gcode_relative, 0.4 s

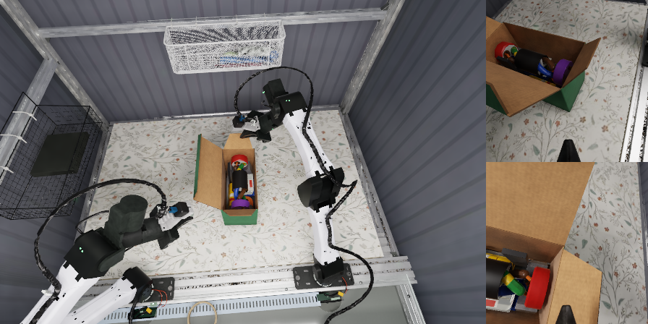R 437 -66 246, 8 71 -70, 96 13 24, 0. L 146 108 272, 36 -72 -59, -92 -36 -12, 0. Camera -87 -37 962, 51 -2 -86, -7 -100 -1

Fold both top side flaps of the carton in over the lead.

T1 G91 G1 X36.2 Y-10.0 Z-29.4 A4.2 B-9.7 C6.2 S0.0
T2 G91 G1 X-12.3 Y-29.0 Z10.6 A8.7 B-2.4 C-0.8 S0.0
